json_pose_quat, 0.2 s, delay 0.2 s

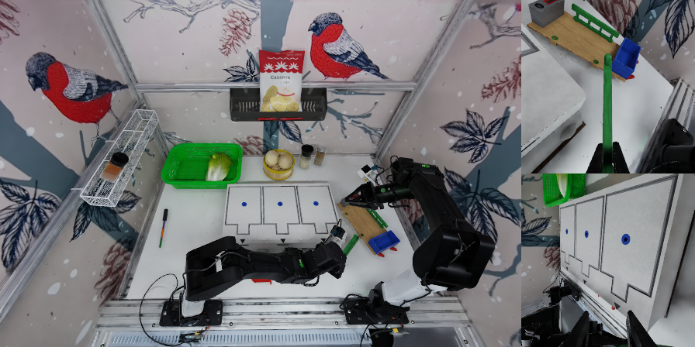R 303 -243 232, 17 75 -64, 9 -66 -74, 34. L 150 -199 126, 37 -75 -55, -69 -62 38, 7. Camera -113 78 878, 65 -1 -76, -1 -100 0
{"right": {"position": [0.303, -0.243, 0.232], "rotation": [0.411, -0.907, -0.007, -0.094], "gripper": 0.034}, "left": {"position": [0.150, -0.199, 0.126], "rotation": [0.339, 0.836, -0.276, 0.331], "gripper": 0.007}}

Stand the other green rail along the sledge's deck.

{"right": {"position": [0.319, -0.224, 0.245], "rotation": [0.577, -0.809, 0.099, -0.048]}, "left": {"position": [0.196, -0.166, 0.181], "rotation": [0.513, 0.805, -0.014, 0.298], "gripper": 0.000}}
